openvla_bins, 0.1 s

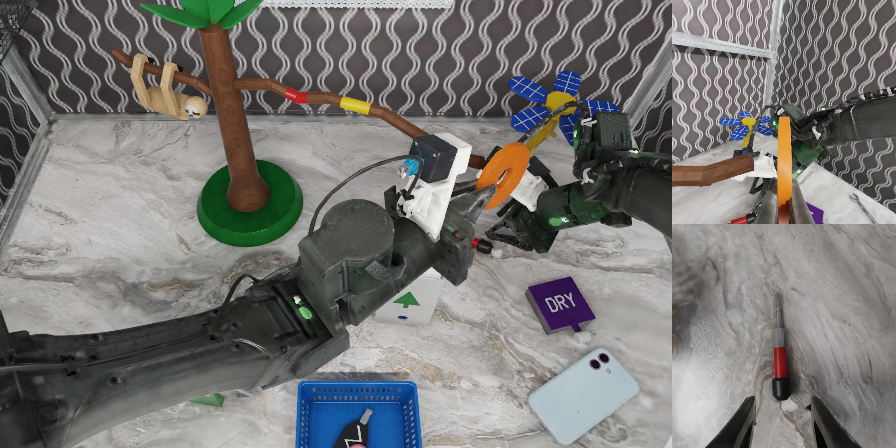R 248 -1 777, -48 19 85, 57 -67 47, 41. L 151 -34 526, 78 -54 32, 61 54 -58, 8. Camera 714, 1 -57 -82

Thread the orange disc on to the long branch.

128 128 130 128 128 124 109 128 128 128 128 128 128 0
